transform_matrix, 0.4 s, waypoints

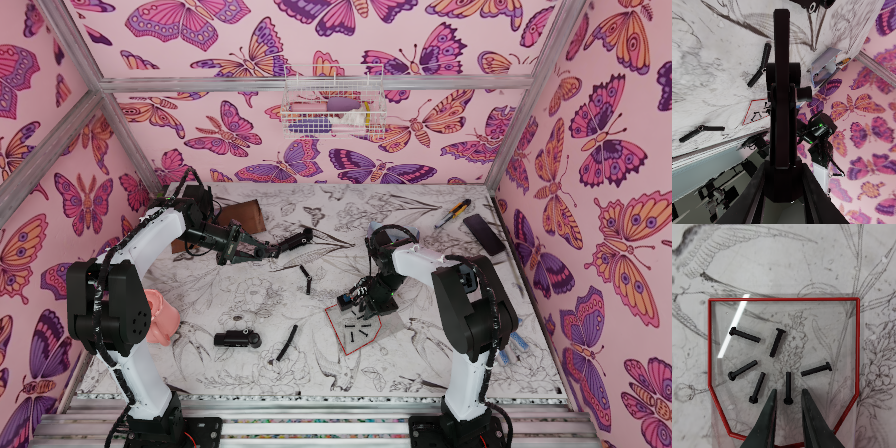R 274 -122 19, -17 37 -91, 92 40 -1, 20. L 365 139 171, 0 -84 -55, 68 -40 61, 30. Camera -116 -51 884, 62 0 -78, 0 -100 -1
right matrix: -0.363 0.916 -0.172 0.274 0.837 0.401 0.371 -0.122 0.409 -0.010 -0.912 0.019; gripper: 0.020
left matrix: 0.732 0.682 0.002 0.365 0.374 -0.399 -0.837 0.139 -0.570 0.613 -0.547 0.171; gripper: 0.030

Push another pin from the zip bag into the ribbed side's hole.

right matrix: -0.366 0.913 -0.180 0.273 0.837 0.408 0.366 -0.123 0.408 -0.016 -0.913 0.016; gripper: 0.019
left gripper: 0.000
